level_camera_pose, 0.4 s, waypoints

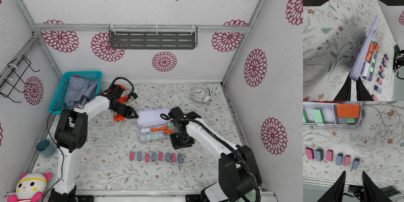R 140 788 347, -1 100 2, 98 1 19, 38. L -86 812 541, 72 69 1, 54 -55 -64, 11. Camera 875, 0 78 63, 100 0 0
R535697337499600502598501519038 L478703385572569501554445436011

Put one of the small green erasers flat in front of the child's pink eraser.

R533696349504600499568497574039 L478703385572569501554445436006
